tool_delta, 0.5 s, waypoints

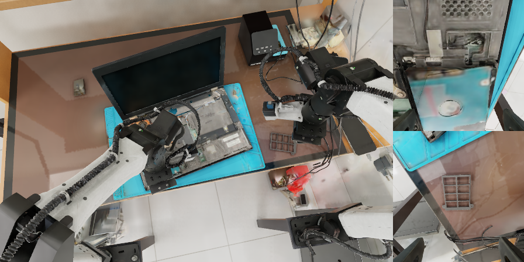R 273 623 229, 1 100 0, 20 0 98, 77. L -106 710 131, 0 100 -3, 37 -3 -93, 91. Camera 750, 0 94 33, 100 0 0

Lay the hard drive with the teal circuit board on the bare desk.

R500500500500500500501 L507491494505503499501
